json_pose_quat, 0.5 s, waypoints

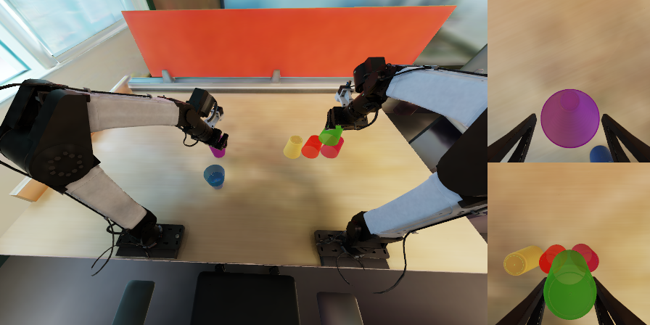R 371 -315 156, 38 0 -92, 0 -100 0, 61. L 354 146 87, 40 -18 -90, -42 -91 0, 94. Camera -86 -1 567, 58 4 -82, 4 -100 -2
{"right": {"position": [0.371, -0.315, 0.156], "rotation": [0.002, -0.981, 0.000, -0.195], "gripper": 0.061}, "left": {"position": [0.354, 0.146, 0.087], "rotation": [0.047, 0.951, -0.210, 0.221], "gripper": 0.094}}

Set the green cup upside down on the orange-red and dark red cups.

{"right": {"position": [0.377, -0.314, 0.154], "rotation": [0.002, -0.977, 0.001, -0.214], "gripper": 0.074}, "left": {"position": [0.369, 0.139, 0.073], "rotation": [0.052, 0.946, -0.209, 0.243], "gripper": 0.089}}
